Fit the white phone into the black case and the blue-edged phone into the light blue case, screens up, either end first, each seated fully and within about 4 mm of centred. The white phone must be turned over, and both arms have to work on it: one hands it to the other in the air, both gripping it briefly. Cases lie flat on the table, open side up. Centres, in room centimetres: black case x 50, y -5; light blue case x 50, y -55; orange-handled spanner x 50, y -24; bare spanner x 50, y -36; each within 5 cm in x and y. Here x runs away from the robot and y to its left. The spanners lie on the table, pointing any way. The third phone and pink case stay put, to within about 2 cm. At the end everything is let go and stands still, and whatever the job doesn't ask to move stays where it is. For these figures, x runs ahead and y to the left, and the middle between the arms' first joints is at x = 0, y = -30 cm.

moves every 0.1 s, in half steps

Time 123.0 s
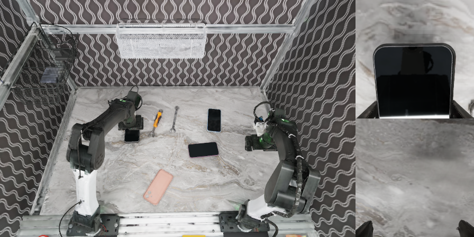C556 R594709350500599515600500501090 L446724386495598521600504506075

L472464568512520492490
L465466564512518492490
L464466566510520492490
L461468574510520492490
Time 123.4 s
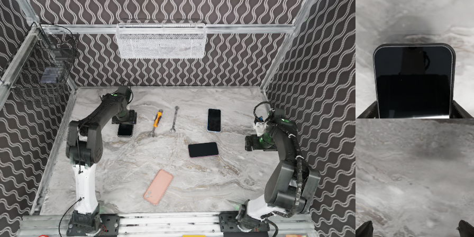C556 R594709350500599515600500501090 L438724395497598521600503500075

L471468562512518492490
L478484547511514494490
L493496535509514494490
L501502537511512494490
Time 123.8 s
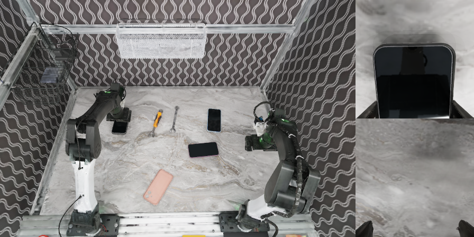C556 R594709350500599515600500501090 L431727398497598519600503497075

L504500540514512493490
L505490544516510491490
L503486546518508491490
L504484542516506493490
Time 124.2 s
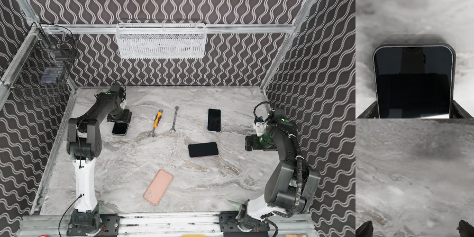C556 R594709350500599515600500501090 L431730399500598518600502493075

L506490542518504493490
L506496540515502495490
L506502540515502495490
L507506536515502495490
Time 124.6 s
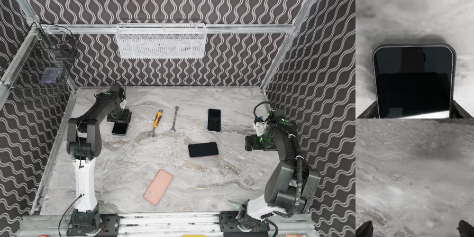C556 R594709350500599515600500501090 L431730399500598519600502492075

L507506536515502495490
L507504534513502495490
L506500530513502495490
L507500528511502494490
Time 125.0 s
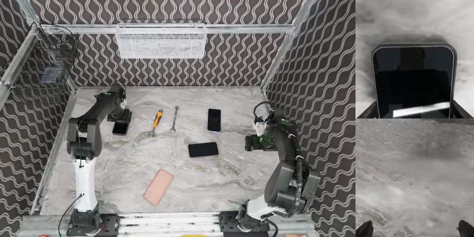C556 R594709350500599515600500501090 L431731400500598521600501492075

L507500528511502494490
L507500528511502496490
L505498524511502496490
L505498524511500498490
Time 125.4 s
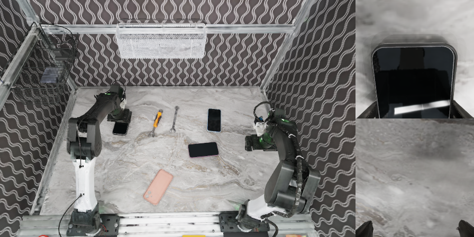C556 R594709350500599515600500501090 L431731401501598521600500492075

L505498524511500498490
L504498521511500498490
L504498521509500498490
L504498521508500500490
L502498519508500500490
L502498519508500500490
L502498519508500500490
L502498519508500500490
L502498519508500500490
L502498519508500500490
L502498519508500500490
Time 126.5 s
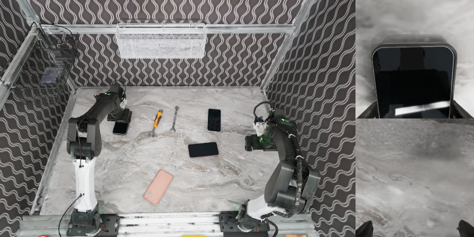C556 R594709350500599515600500501090 L431731401502598522600500491075

L503498517508500500490
L502498519508500500490
L503498517508500500490
L503498517508500500490
L500498508504500499490
L500500500500500500490
L500500500500500500516
L500500500500500500516
L501500496498500500512
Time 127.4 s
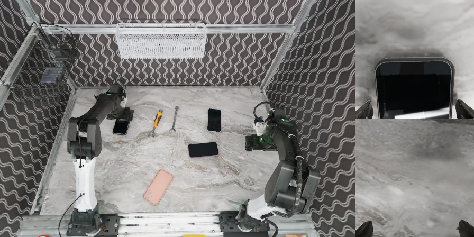C556 R594709350500599515600500501090 L431731405502596528600500491090

L499502473490500500500
L498500467485500501500
L498500467485500501500
L498490467485500501500
L498478467485500501500
L498460469487500502500
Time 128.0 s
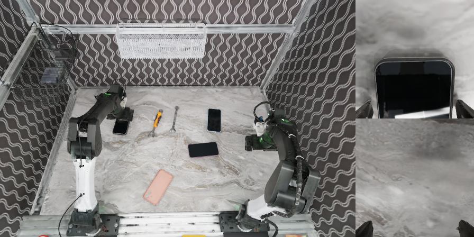C556 R594709350500599515600500501090 L431731404502597526600500491090

L499440475490500500500
L498420461494498501500
L497404446
L495410436500496500500
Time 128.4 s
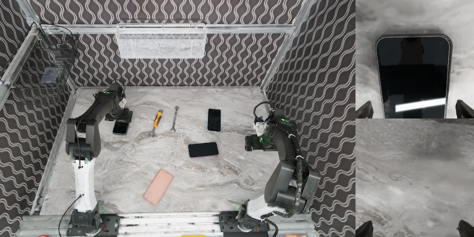C556 R594709350500599515600500501090 L431726398502598519600500491090

L494420438
L498440451
L499460457
L497466467
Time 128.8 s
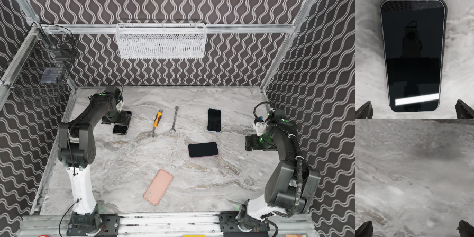C556 R594709350500599515600500501090 L430722390502598518600500492090

L498462479506496499500
L499456485508496500500
L500454488510496500500
L498456487508496500500
